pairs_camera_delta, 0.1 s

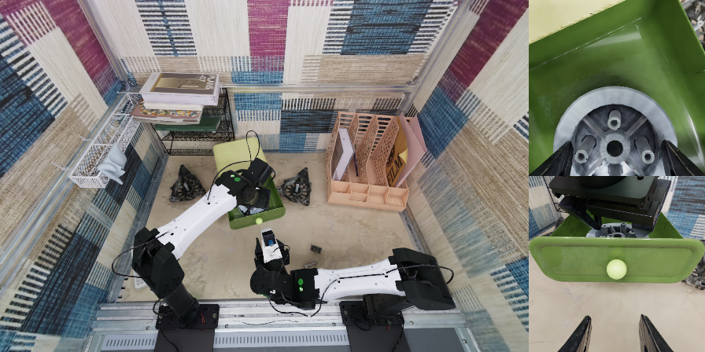R 1 205 723, -27 -56 78, 96 -23 17, 43. L -40 82 804, 6 20 98, 99 11 -9, 77. Camera 884, 0 -62 -79

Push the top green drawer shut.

R: position x=+0 y=+0 z=+0 rotation rx=+0.1 ry=+0.0 rz=+0.1 grip=+1 | L: position x=+0 y=+1 z=-1 rotation rx=+0.0 ry=+0.3 rz=-0.1 grip=-5
